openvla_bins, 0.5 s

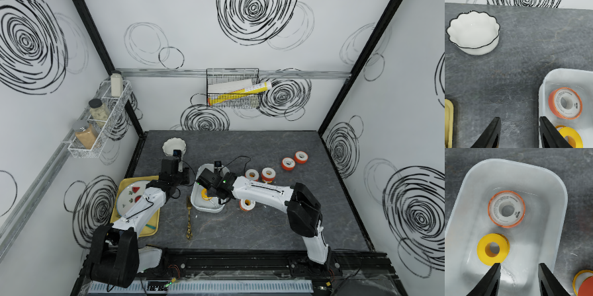R -20 177 883, -11 12 99, 99 -3 12, 42. L -180 109 892, 10 -13 99, 99 0 -10, 43. Camera 894, 1 -64 -77

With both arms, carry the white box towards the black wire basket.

150 126 129 135 140 154 118 142 132 130 102 140 135 120
